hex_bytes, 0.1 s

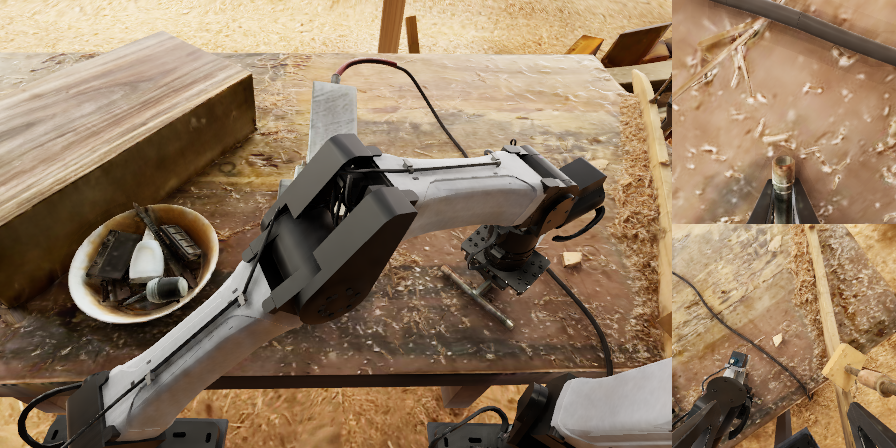R 392 235 312, 25 89 37, 83 0 -56, 95. L 262 527 324, 18 97 14, 64 -1 -77, 14. Camera 542, 2 77 63, 100 -2 0

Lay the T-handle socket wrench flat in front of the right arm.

8008008008008008000007FC7FF8248057F87FFEC1
